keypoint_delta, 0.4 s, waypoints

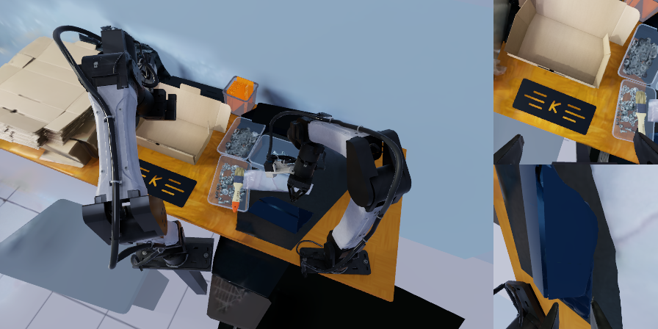R 167 771 366, -16 90 -41, 33 45 83, 24. L -219 530 477, 2 89 46, 100 -2 -1, 92. Camera 836, 2 85 53, 100 -3 0

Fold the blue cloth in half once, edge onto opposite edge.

R499481500500498495503502503 L500500500
